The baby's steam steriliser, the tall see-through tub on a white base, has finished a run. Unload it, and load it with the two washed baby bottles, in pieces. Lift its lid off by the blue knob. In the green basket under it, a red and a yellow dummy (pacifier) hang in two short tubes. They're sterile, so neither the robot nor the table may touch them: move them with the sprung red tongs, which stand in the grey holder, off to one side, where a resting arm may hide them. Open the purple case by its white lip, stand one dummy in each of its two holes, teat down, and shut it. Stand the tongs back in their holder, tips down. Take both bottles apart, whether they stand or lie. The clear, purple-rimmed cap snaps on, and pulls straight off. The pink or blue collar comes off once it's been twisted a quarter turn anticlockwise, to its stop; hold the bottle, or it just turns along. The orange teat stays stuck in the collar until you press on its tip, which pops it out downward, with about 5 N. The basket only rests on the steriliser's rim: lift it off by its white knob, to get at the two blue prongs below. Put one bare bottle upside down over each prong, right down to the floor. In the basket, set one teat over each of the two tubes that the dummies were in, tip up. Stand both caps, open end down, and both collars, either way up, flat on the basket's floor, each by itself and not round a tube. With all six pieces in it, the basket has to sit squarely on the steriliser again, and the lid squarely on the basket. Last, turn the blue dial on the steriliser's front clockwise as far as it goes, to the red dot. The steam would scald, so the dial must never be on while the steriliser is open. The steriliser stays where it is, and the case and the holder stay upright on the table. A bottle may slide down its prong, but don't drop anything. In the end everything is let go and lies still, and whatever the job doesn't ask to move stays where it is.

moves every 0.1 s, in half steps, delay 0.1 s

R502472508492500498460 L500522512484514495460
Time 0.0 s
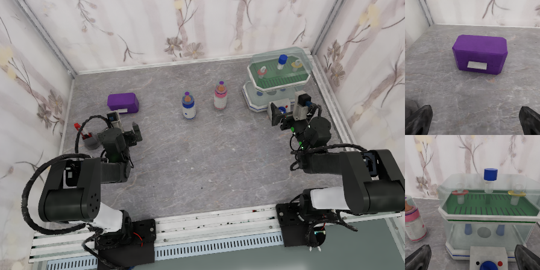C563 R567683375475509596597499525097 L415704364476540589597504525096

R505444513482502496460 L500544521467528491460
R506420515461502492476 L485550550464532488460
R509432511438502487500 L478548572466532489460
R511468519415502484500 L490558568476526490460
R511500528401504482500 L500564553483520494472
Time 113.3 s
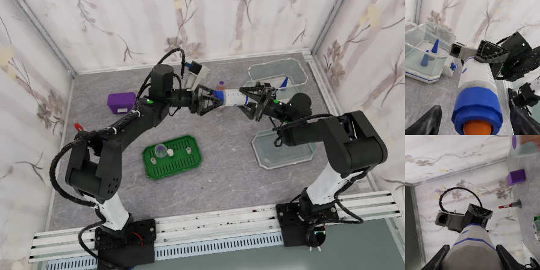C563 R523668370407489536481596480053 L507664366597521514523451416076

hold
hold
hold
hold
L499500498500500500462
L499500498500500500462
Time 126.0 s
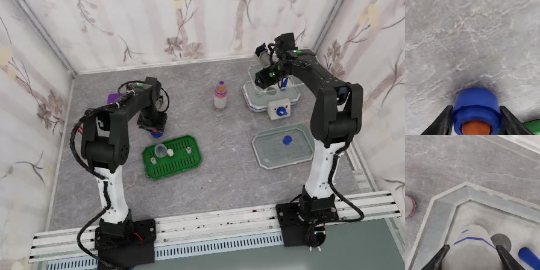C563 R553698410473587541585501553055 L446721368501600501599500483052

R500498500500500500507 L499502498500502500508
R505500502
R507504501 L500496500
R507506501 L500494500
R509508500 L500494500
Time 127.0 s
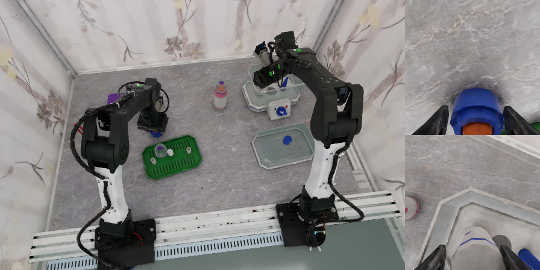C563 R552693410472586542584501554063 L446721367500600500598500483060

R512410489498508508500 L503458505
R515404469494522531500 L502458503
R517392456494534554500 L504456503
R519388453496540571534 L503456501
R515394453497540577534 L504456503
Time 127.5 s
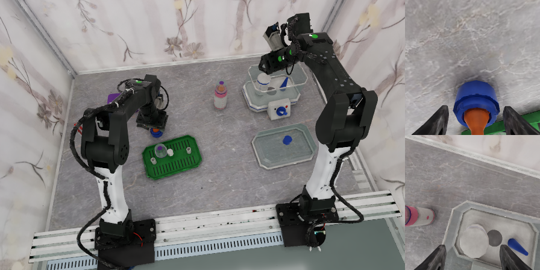C563 R556671408464579551590514541078 L446718367500600499598500483060

R505410460496536583518 L504456503503500498500
R499420470494530584500 L503454505
R498424471493524586500 L503460505
R498422471492520587500 L502466503
R496420464493514589500 L502470503
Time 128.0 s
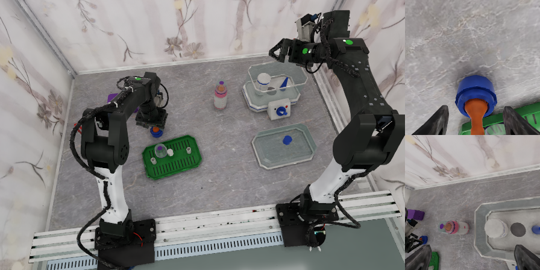C563 R561654400445558560580556519096 L446715367500600497598500483060

R494418460493510589500 L503470505506500499500
R486432451493502589500 L504470507506500499500
R483444445490496588500 L502470508508500498500
R474468437488488585500 L504474507506500499500
R468482431489482582500 L502480503
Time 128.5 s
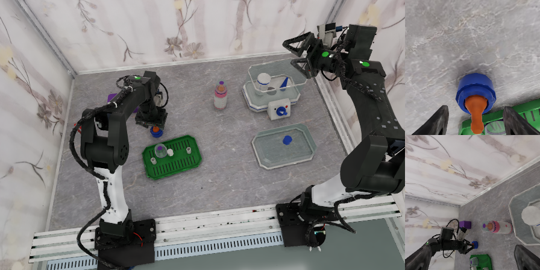C563 R561644390428529563542591507096 L446713368500600499598500483060

R454512430486474577500 L501490502
R446532432486468572500
R439560440483466560500
R435580442483466551500
R437596453480468539500
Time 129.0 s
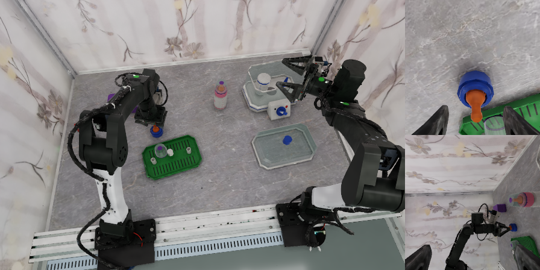C563 R552655377414503550500600493096 L446712368500600500598500483060

R449604462475474530500
R467562475489484518500
R484518484500492509500
R494492490509496504500
R496498493507498501500
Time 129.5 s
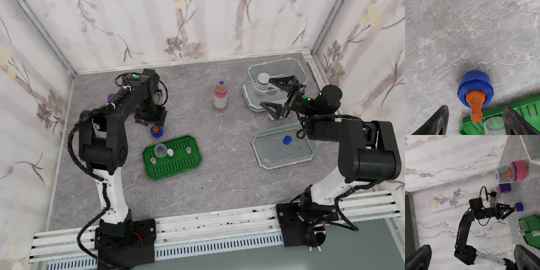C563 R546668373409497541488597480096 L446712368500600500598500483060

R496506493
R497512495
R497512495
R498514497
R499512498
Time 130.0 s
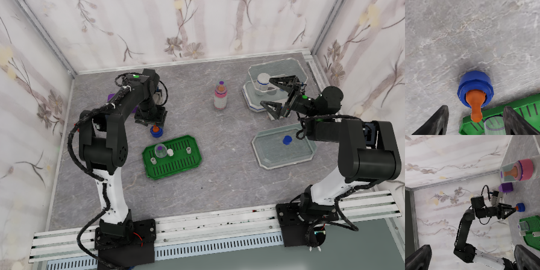C563 R546667372409496540488598483096 L446711368500600500598500483060

R500510500
R500506500
hold
hold
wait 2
L500502500500500500460
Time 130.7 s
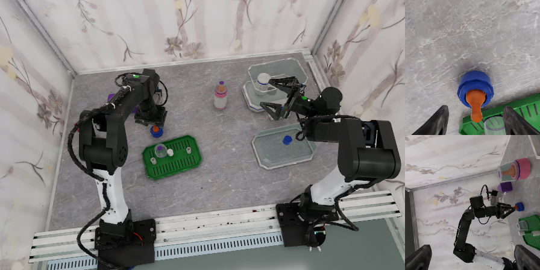C563 R546668372409497540488598482096 L446711368500600500598500483060

L500502500500500500460
L502502499500500500465
L501502497500500500485
L501502497500500500494
hold
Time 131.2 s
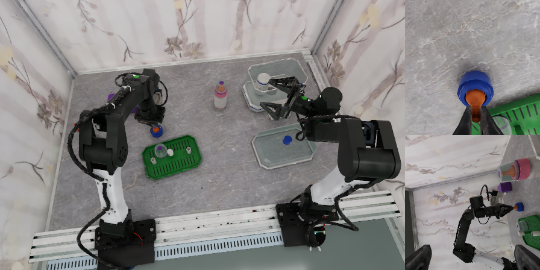C563 R546668372409497540489598482096 L446712368500600500598500483010

hold
hold
L500510500
L501520502
L502528499
L501534497
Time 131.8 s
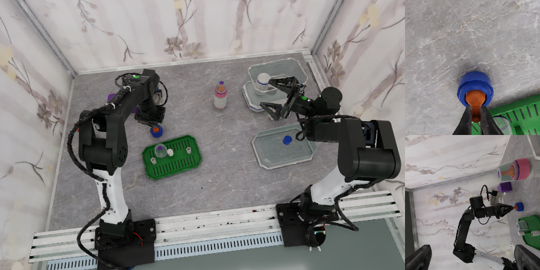C563 R546668372409497540489598482096 L446712368501600500598500483010

L501528497
L501516506
L501508511
L503508510
L502508508500500500540
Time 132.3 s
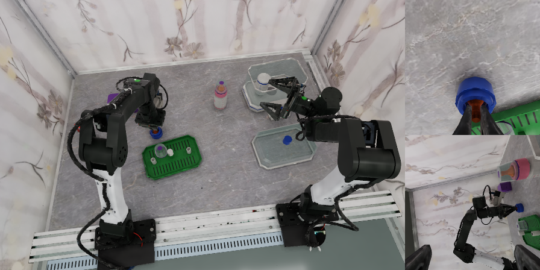C563 R546668372409497540489598482096 L446715367500600500598500483010

L501508506500500500540
L501506506500498500536
L501506506500500500513
L500506504500500500507
L500504504
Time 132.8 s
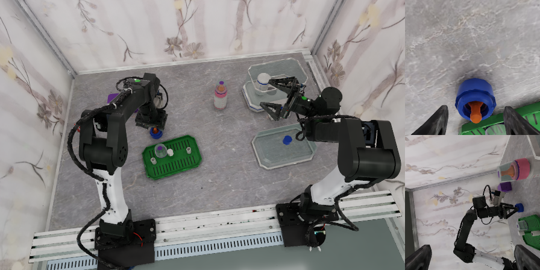C563 R546668372409497540489598482096 L446716367500600500598500483061

L500500504
L502498503
L502504503
L501510502
L501516502
L500520500
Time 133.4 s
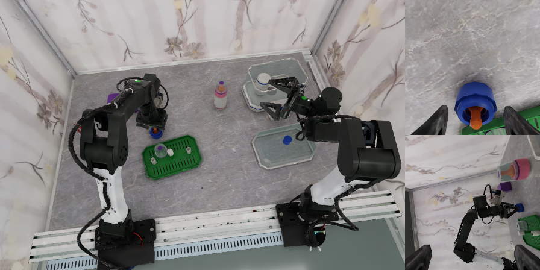C563 R546668372409497540489598482096 L446717368501600501598500483061

L500524496
L498528492
L499524489
L498518488
L498512488
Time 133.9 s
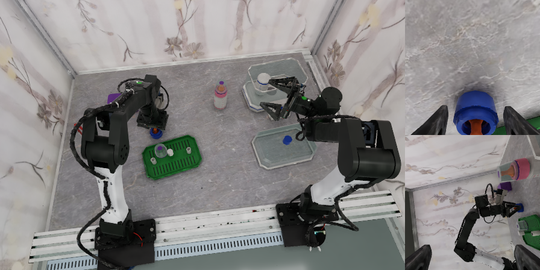C563 R546668372409497540489598482096 L446719369501600502598500483061

L498510488
L498510488
L497510486
L498508488
L498504492
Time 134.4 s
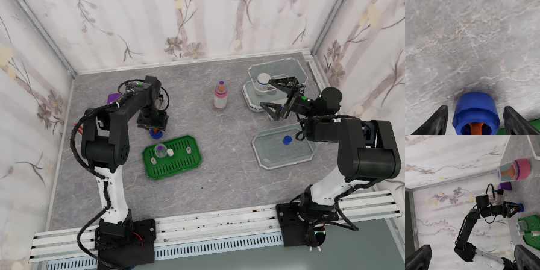C563 R546668372409497540489598482096 L446721368500600500598500483061

hold
hold
hold
L500498500500500500476
L500498500500500500476
L500498500500500500487
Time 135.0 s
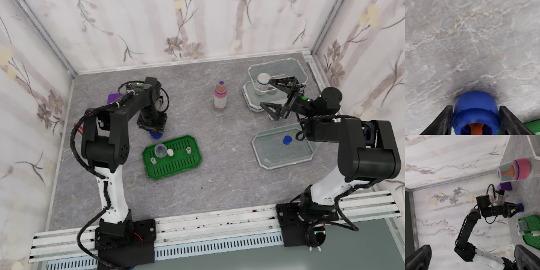C563 R546668372409497540489598482096 L446721367500600500598500483049

L500498500500500500489
L500498500500500500489
L500498500500500500489
L500480500
L500462500
L500442500
L500424504
L499394498500500500490
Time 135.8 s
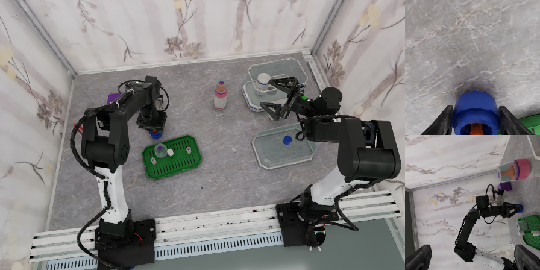C563 R546668372409497540489598482096 L446718367500600498598500483049

L499366489
L499358470
L500366447504500500490
L496406408
L493442382
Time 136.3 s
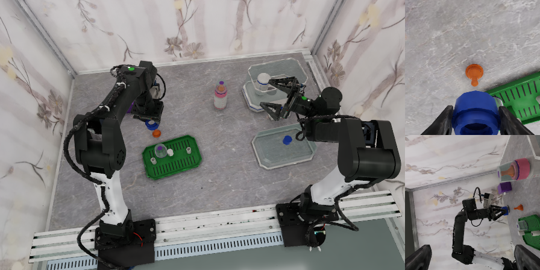C563 R546668372409497540489598482096 L446697364501600502599500483049

L493472357
L493482357
L494480368503498501490
L496480374506496499490
L526498416508472498490
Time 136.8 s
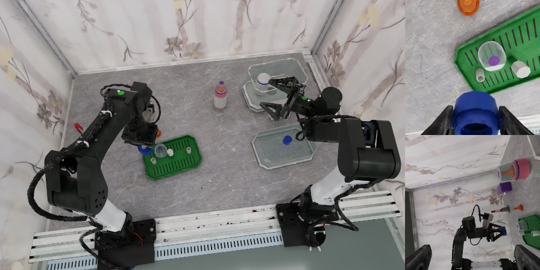C563 R546668372409497540489598482096 L444694333500600498599500483049

L556518453509448495490
L574546502507444496490
L573564532508448493490
L548572533505462497490
L527576519502474499490
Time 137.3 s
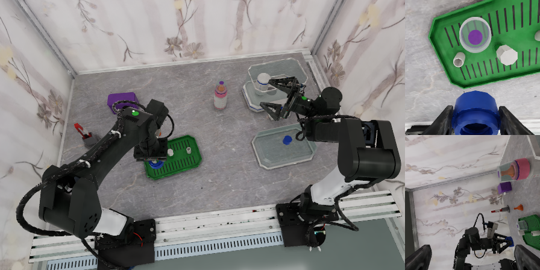C563 R546668372409497540489598482096 L455702328500600500600500507049

L512550509502486499490
L508524509503492498490
L508506514505496497490
L507502508
L505502504
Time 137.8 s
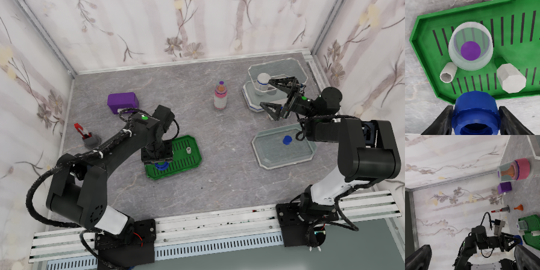C563 R546668372409497540489598482096 L456708329500600500599500513049

hold
hold
hold
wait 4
L502514503
L504528507503500498490
